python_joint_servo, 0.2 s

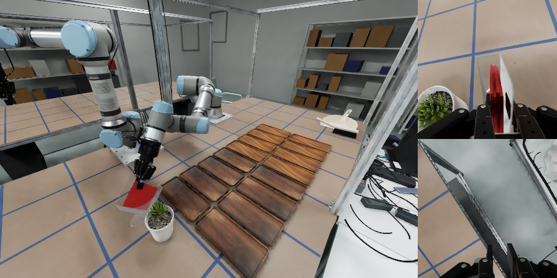R joints -49 -89 88 -89 -89 -19, -286 -799 349, 0 -1 -100, -86 50 -1, 22. L joints -144 -156 -36 -40 80 39, 456 -550 137, 21 -57 -79, -97 0 -25, 21. Camera 958 -691 592, -61 62 -50, 72 70 0
right.servo_j([-0.857, -1.550, 1.544, -1.557, -1.546, -0.325])
right.gripper.move(0.022)
left.servo_j([-2.510, -2.721, -0.628, -0.696, 1.389, 0.683])
left.gripper.move(0.021)

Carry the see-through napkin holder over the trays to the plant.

left.servo_j([-2.509, -2.721, -0.633, -0.691, 1.390, 0.681])
left.gripper.move(0.048)
